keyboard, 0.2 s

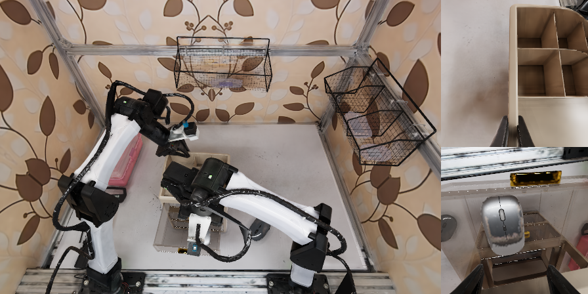R -64 636 261, -17 98 9, -98 -18 13, 69. L -119 605 465, 63 77 -5, -8 0 -100, 9. Camera 883, -1 78 63, 100 1 0

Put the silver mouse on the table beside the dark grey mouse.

R> a1 f19 w2 k2 e1 l3 L> x6
